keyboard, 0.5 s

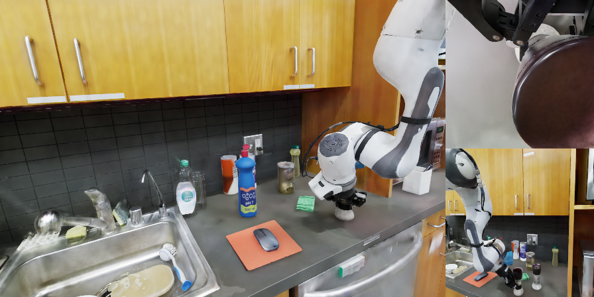R 405 390 707, 39 78 50, -79 0 61, 39. Camera 441, -2 21 98, 100 8 0

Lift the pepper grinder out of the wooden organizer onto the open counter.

> x38
